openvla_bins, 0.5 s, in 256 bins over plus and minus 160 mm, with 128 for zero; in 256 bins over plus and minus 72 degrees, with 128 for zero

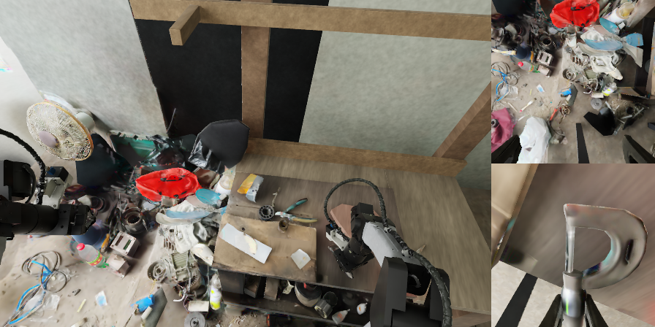R 314 324 824, 0 69 73, 91 -30 28, 22. L -417 135 630, 0 22 98, 100 0 0, 93. Camera 874, 0 -66 -75

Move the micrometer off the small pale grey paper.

128 145 148 129 128 128 0 128 128 128 128 128 128 255
